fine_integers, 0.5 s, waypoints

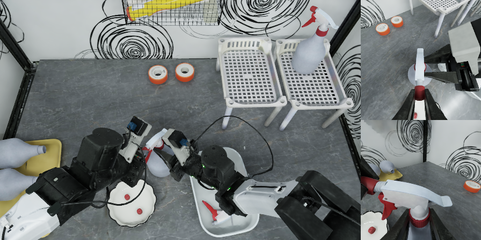R 325 46 149, 55 81 -18, 83 -56 -1, 31. L 283 88 205, 60 -44 -67, -58 -81 1, 15. Camera 6 1 845, 50 -1 -87, -2 -100 0
32484,4573,14920,-18021,-9437,-14994,3070,28280,8823,20524,25267,-8054,11248,1509

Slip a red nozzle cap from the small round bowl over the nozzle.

32281,4673,14836,-17942,-9500,-14861,2435,28850,8294,19970,24602,-7834,12239,784
